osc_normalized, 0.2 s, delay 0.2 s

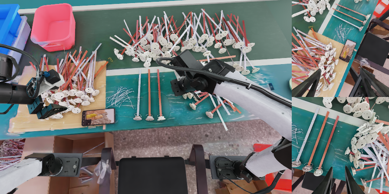R 328 -131 134, 33 12 -94, 37 -93 1, 26. L 239 321 218, 25 -46 -85, -86 -50 1, 91. Camera 49 3 708, 37 1 -93, 2 -100 0

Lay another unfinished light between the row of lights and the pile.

[0.100, -0.046, 0.013, 0.010, 0.028, -0.216, 0.43, 0.000, 0.000, 0.000, 0.000, 0.000, 0.000, -1.00]
